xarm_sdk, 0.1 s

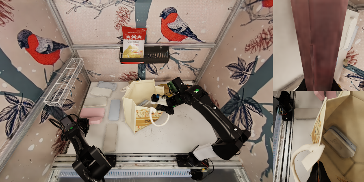R 219 -59 300, 4 64 -77, 100 -3 2, 4. L 231 421 110, 67 -1 -74, 74 4 67, 27. Camera -124 58 887, 64 1 -77, 0 -100 -1
right.set_servo_cartesian([218.5, -59.1, 300.4, 178.2, -39.6, 89.6])
right.set_gripper_position(33)
left.set_servo_cartesian([230.9, 421.4, 109.8, 138.1, 1.8, 91.3])
left.set_gripper_position(246)

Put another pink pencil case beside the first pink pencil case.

right.set_servo_cartesian([218.4, -59.3, 300.1, 178.2, -39.6, 89.5])
right.set_gripper_position(0)
left.set_servo_cartesian([241.8, 434.5, 98.8, 135.6, 0.0, 90.2])
left.set_gripper_position(189)
